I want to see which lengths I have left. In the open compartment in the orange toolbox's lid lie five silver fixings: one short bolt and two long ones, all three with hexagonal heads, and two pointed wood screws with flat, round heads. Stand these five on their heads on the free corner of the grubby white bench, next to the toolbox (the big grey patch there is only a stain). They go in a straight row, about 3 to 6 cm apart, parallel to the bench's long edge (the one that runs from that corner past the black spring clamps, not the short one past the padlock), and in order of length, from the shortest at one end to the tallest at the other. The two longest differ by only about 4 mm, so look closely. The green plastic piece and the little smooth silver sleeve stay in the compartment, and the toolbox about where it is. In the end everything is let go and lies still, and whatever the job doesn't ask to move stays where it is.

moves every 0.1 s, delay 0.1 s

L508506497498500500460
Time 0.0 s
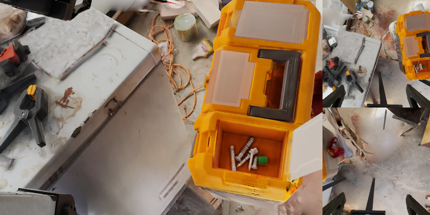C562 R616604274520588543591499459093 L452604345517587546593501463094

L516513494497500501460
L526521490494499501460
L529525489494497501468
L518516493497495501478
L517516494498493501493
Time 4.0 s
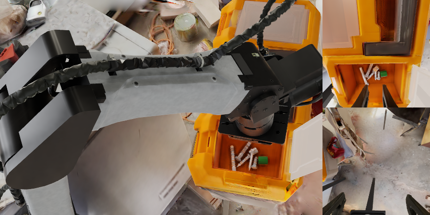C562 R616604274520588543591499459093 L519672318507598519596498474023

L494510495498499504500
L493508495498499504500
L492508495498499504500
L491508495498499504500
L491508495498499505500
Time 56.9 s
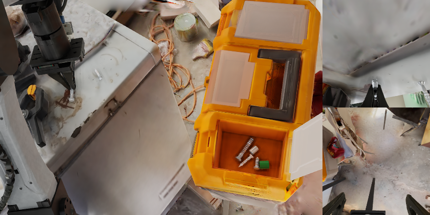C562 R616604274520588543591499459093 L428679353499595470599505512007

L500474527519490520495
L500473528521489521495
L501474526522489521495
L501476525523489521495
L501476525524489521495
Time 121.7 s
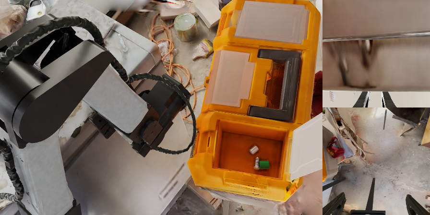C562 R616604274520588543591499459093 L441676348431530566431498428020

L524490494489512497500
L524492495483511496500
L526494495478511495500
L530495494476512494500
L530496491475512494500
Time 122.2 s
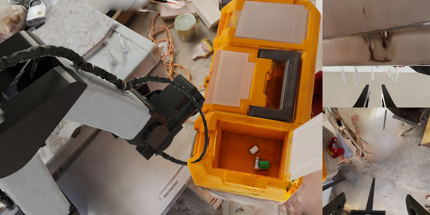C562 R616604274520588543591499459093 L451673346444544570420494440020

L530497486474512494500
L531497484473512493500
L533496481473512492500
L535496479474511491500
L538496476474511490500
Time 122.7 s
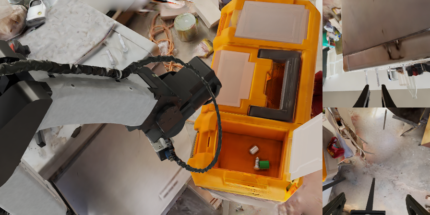C562 R616604274520588543591499459093 L465672343460569561411487456020

L540496474474510489500
L527496479481507492500
L527497478482506492500
L529499476481506492500
L529498480483506493500
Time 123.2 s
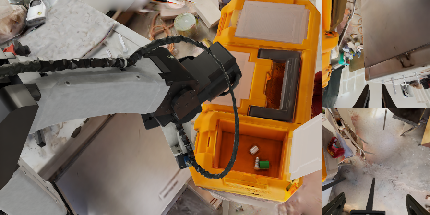C562 R616604274520588543591499459093 L478671336475586545406489468020

L533499480483505492500
L533501477481504492500
L533501477482504493500
L536502476482503492500
L537503475482502492500
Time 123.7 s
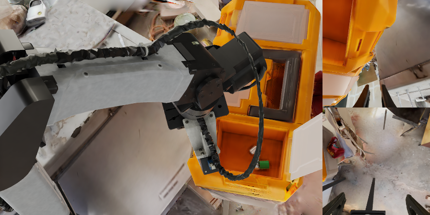C562 R616604274520588543591499459093 L492671330487595529403494476020

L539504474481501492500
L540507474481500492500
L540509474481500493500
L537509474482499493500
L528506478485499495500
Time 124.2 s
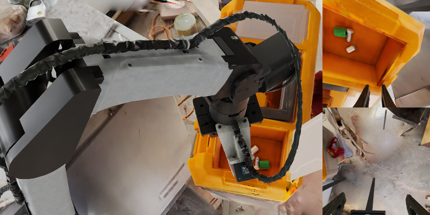C562 R616604274520588543591499459093 L507675322496600509402498480020

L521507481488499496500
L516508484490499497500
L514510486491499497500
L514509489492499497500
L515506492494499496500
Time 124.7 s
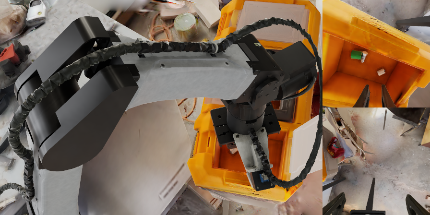C562 R616604274520588543591499459093 L514680316498600496402497481020

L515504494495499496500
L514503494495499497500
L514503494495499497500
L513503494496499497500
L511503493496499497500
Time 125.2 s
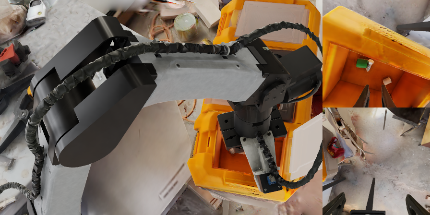C562 R616604274520588543591499459093 L517683315499600492402498481020

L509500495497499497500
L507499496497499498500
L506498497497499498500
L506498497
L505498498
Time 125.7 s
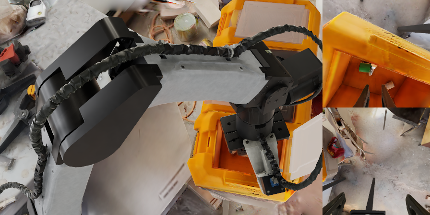C562 R616604274520588543591499459093 L518684314501600490402499480020

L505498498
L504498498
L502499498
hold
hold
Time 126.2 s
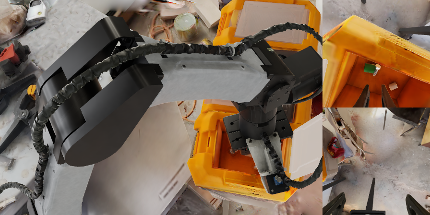C562 R616604274520588543591499459093 L520684314503599489402500480020

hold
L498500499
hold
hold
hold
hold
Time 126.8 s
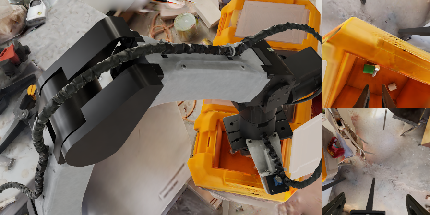C562 R616604274520588543591499459093 L519684313502599488402500480020

L499503500
L499506499
L498508499
L498510499
L498512499
L498511499
L499511499
L499508499
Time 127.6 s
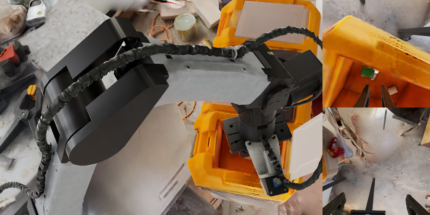C562 R616604274520588543591499459093 L519686313502599488402499480020

L499506499
L498505499
L498505499
L498505499
L498503499
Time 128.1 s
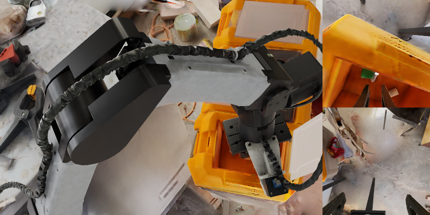C562 R616604274520588543591499459093 L519687313502599488402499479020

hold
hold
hold
hold
hold
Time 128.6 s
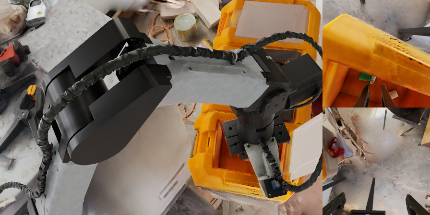C562 R616604274520588543591499459093 L519688313502599488402500480020

L500502500501501501500
L501503500
L501506501
L500508502
L500507503
L499506503
L498504503
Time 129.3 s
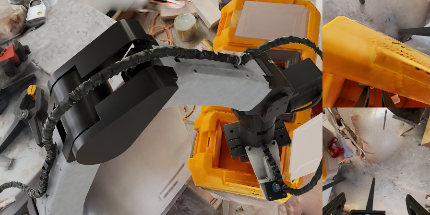C562 R616604274520588543591499459093 L519690312502599488402499480020

L496503503
L494503503
L494502502
L495500502
L494500502
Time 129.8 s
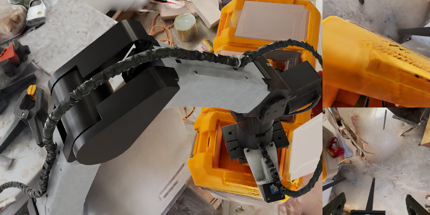C562 R616604274520588543591499459093 L518691312501599488402499480020

L493500502
L492500501
L490500501
L488500500
L487500500
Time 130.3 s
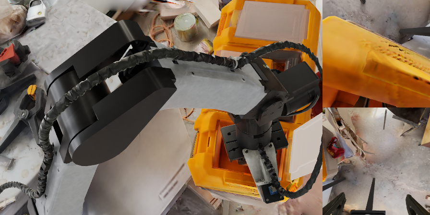C562 R616604274520588543591499459093 L518691312503599489402501480020

L487500500
L489498501
L490497501
L490491501
L490484501
L490475501
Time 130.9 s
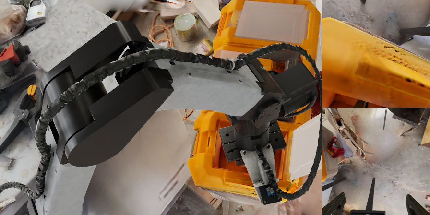C562 R616604274520588543591499459093 L517691311503599488402501481020

L494465503
L499466506
L502472507503500498500
L500482507
L499487506
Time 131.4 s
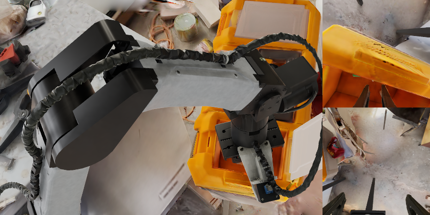C562 R616604274520588543591499459093 L515685310501599487402498481020

L500488506
L500488506
L501488507
L502490506
L502495504
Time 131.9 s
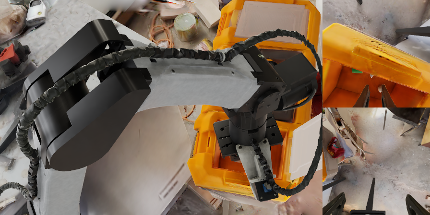C562 R616604274520588543591499459093 L515683311501599488402498480020

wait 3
L502506498498498500500
L504510496496496499500
L504511496496495499500
L504514496496496499500
L503517497497497500500
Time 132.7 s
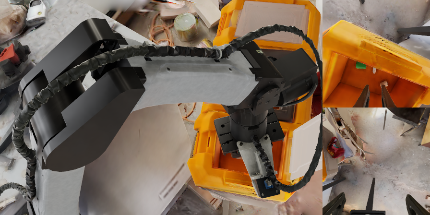C562 R616604274520588543591499459093 L516682312502599489402500479020

L502519496497497500500
L500520496497497501500
L499520495497498501500
L498521495496498501500
L497521494496498502500
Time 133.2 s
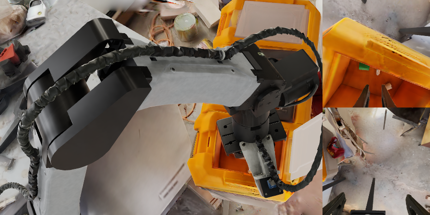C562 R616604274520588543591499459093 L517684313504599489402501478020

L497518494496498502500
L497516494496498502500
L497514494496498501500
L497514494496498501500
L497514494497498501500
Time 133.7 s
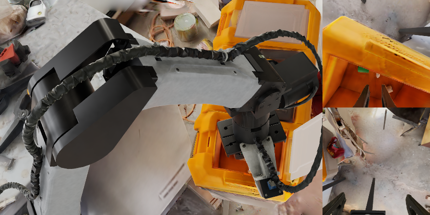C562 R616604274520588543591499459093 L517685313503599489402501478020

L497512495497498502500
L499507496
L501502498
hold
hold
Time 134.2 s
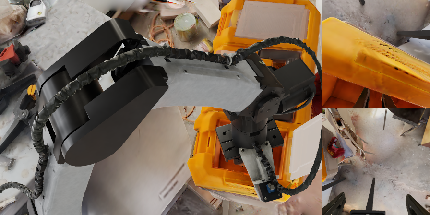C562 R616604274520588543591499459093 L516689311502599486403499476020

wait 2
L500500500
L500501500
L500504500
L500506500
L499507500
L498508499
L498506499
L499505499
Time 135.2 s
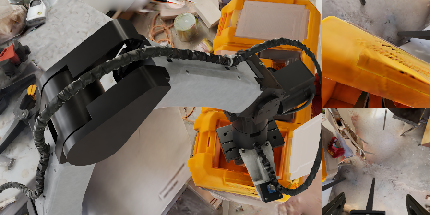C562 R616604274520588543591499459093 L516690311503599486403499476020

L499504499500501500493
L498504499500501500493
L498504499500501500490
L498503499500501500494
L499502500500501500490
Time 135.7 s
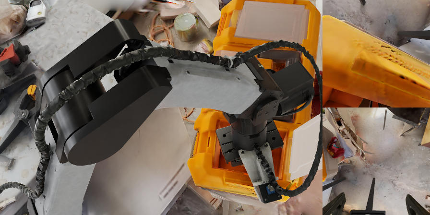C562 R616604274520588543591499459093 L516691311503599487403499476009

L499502500500501500493
L499502500500501500495
L499502500500501500495
L499502500500500500495
L499498500
